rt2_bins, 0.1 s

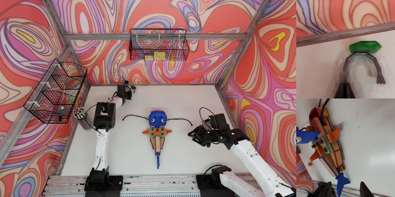R 200 -182 156, 32 52 -79, -42 -67 -61, 40. L 653 223 17, 80 -16 -58, -20 -98 0, 6. Camera -116 69 891, 63 -1 -78, -1 -100 0

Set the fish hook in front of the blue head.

0 128 128 128 128 128 128 146 122 130 142 140 134 127 250
